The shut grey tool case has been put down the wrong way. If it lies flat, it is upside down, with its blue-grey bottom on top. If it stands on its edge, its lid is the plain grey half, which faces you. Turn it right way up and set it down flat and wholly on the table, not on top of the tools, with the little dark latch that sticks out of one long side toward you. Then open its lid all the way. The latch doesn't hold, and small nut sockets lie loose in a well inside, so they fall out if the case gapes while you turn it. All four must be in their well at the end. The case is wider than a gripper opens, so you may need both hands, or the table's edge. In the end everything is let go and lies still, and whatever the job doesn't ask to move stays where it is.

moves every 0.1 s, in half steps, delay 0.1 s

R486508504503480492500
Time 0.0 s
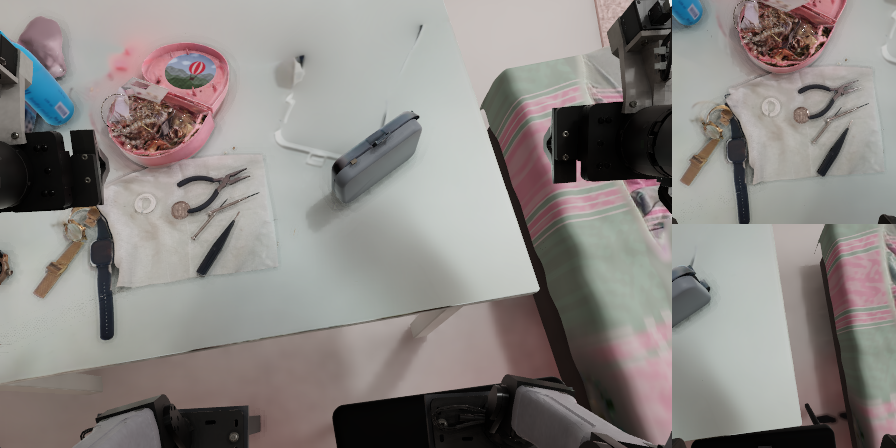C571 R568623314499587549600498505092 L431626308499588547600498507092

R472514507505462487500
R448528516513428475500
R425526523522398465500
R410524528531378460500
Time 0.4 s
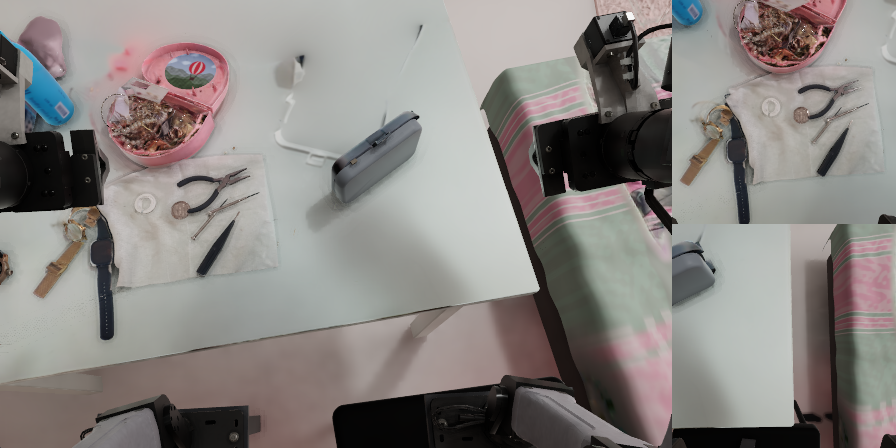C571 R563631314495589546595490531092 L431626308499588547600498507092

R407518536535368459500
R406522540535364459500
R404526539535362459500
R400534538533360459500
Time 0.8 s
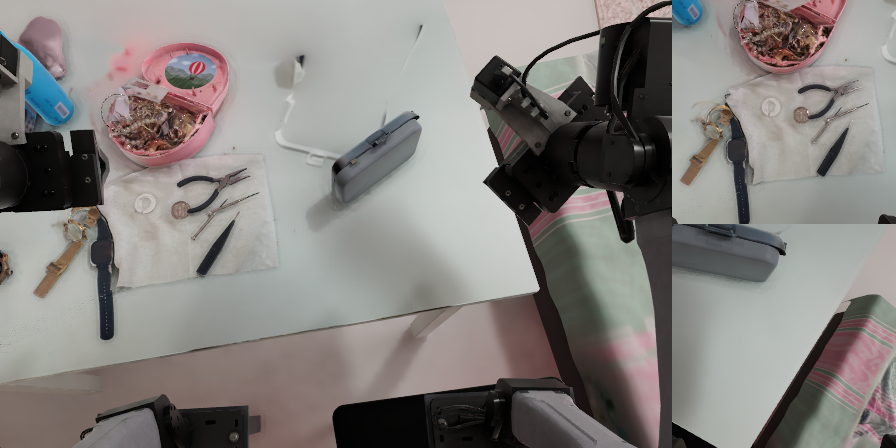C571 R550637318481586547554469578092 L431626308499588547600498507092

R400544538531360458500
R401560536529360459500
R402570532529360459500
R422568524524388468500
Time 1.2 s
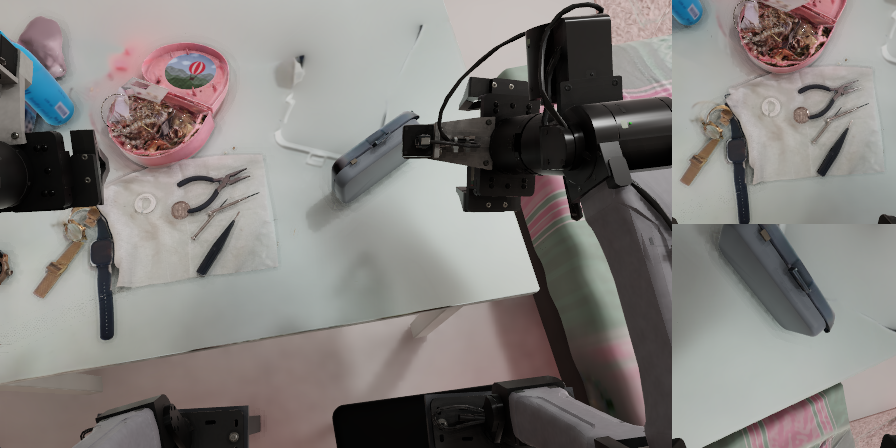C571 R537647323470588538485457589092 L431626308499588547600498507092

R441562518520414479500
R464534511516446491500
R476512509511468498500
R479500506508480503500
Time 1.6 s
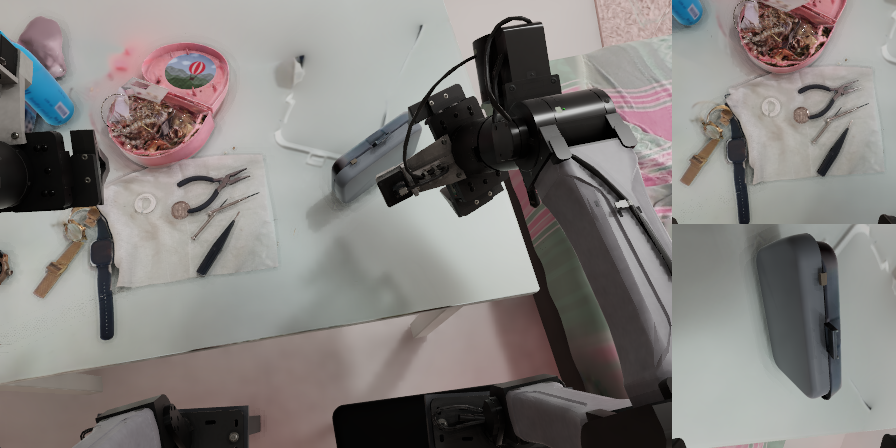C571 R532655325468589534453454576092 L431626308499588547600498507092

R481500500502486505500
R482502498501490504500
R482502496498492506500
R485504495499494504500
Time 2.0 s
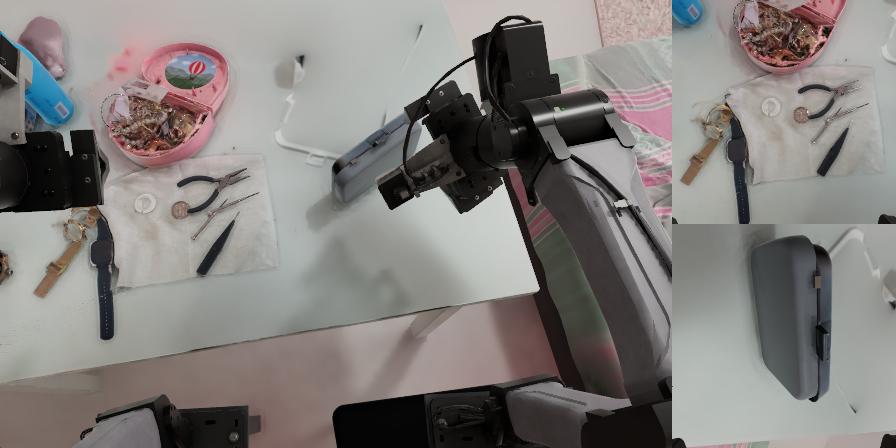C571 R531654325466588535451452573092 L431626308499588547600498507092

R491504497
R494502498
R498502499
hold
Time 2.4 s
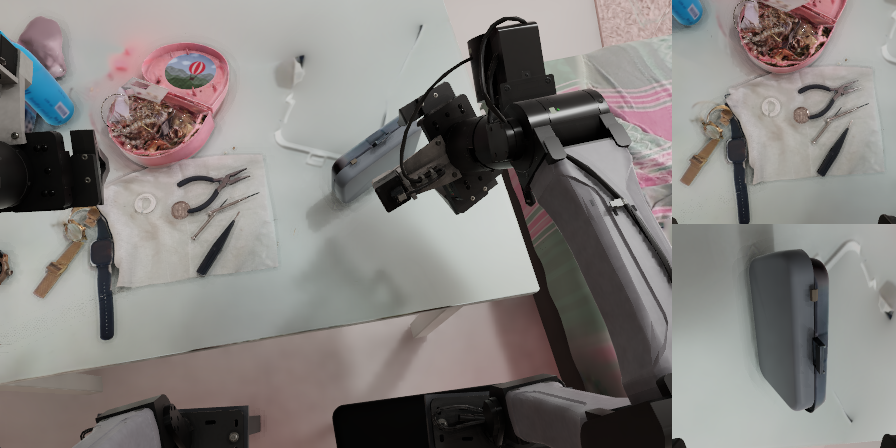C571 R529655325465587533450452572092 L431626308499588547600498507092

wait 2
R478510509491502478500
R455518520485502457500
R439530536480506440500
R450538542480514430500
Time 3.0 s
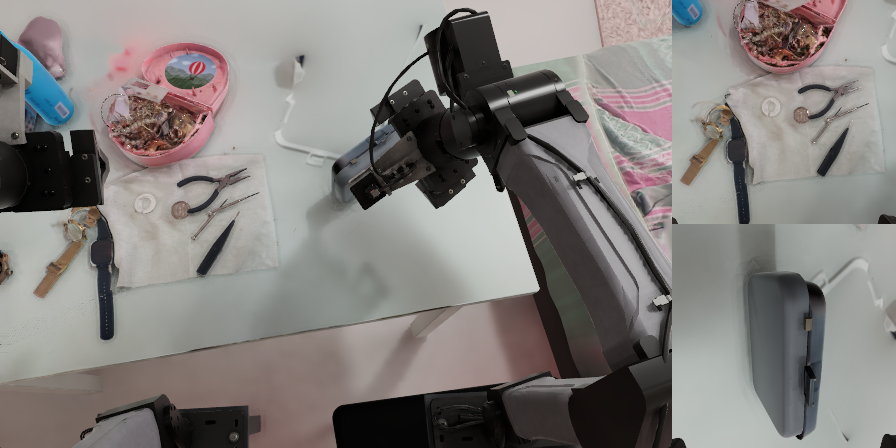C571 R517658329473592527439462570092 L431626308499588547600498507092

R486540533484520442500
R514536522490522454500
R535532508494520468500
R535526510499516478500
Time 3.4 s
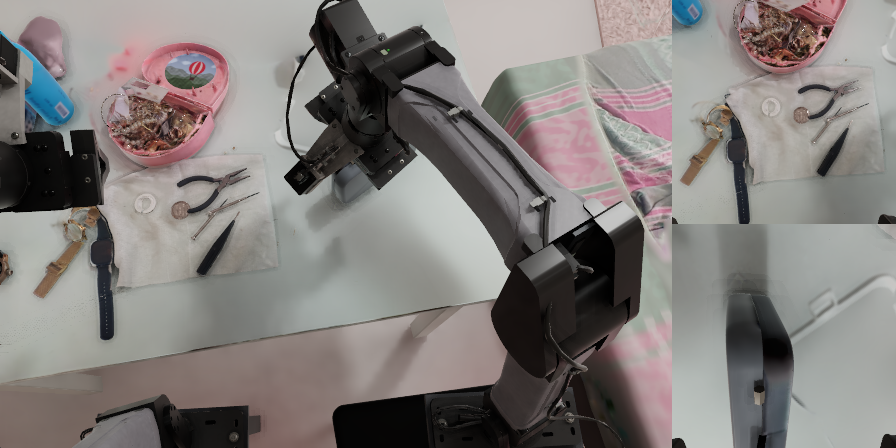C571 R510667334493598520435480574092 L431626308499588547600498507092

R527538514501512484500
R520556515502510488500
R518572515502510488500
R514574520503510491500
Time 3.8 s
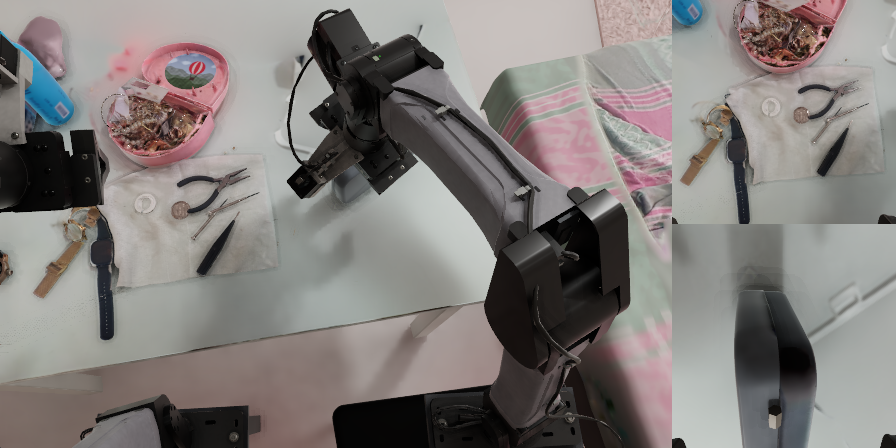C571 R511675333496598518436484575092 L431626308499588547600498507092

R514558522505510491500
R511542523507508492500
R512522519509508492476
R516510514507508492476
